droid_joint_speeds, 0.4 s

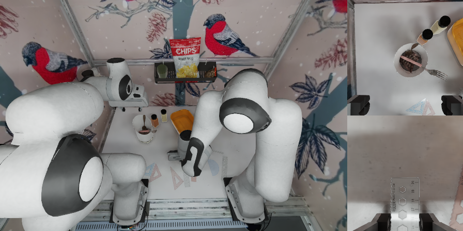R joints 62 22 1 -159 9 182 94, 174 7 19, 0 1 -100, 8 -100 -1, 30. L joints 0 -38 -1 -158 -1 119 45, 331 296 322, -1 0 -100, -2 -100 0, 78. Camera -210 69 894, 65 0 -76, -1 -100 -1

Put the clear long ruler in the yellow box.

[0.26, -0.58, -0.30, -0.14, -0.18, -0.44, 0.14, 0.64, 0.00, 0.00, 0.00, 0.00, 0.00, 0.00, 0.00, 0.00]
